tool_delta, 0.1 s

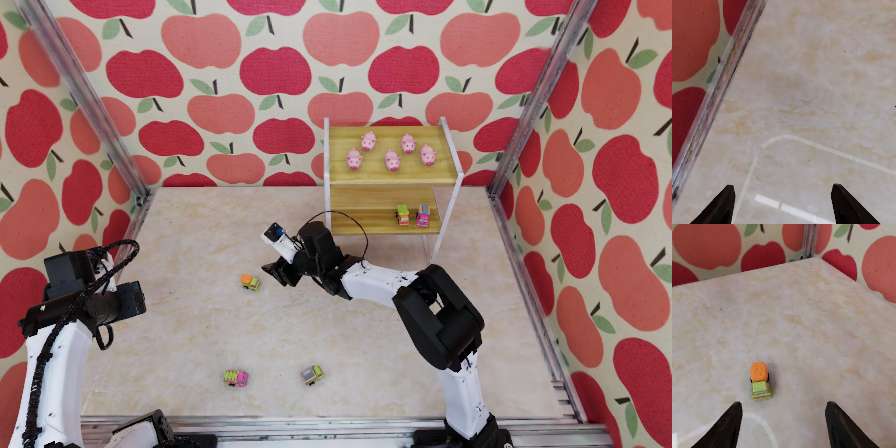R -155 760 504, -79 46 40, 45 0 89, 61. L -452 713 362, -18 83 52, 94 -1 34, 69. Camera 890, 0 78 63, 100 0 0

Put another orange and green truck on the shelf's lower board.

R480482534513499495501 L500500500500500500501
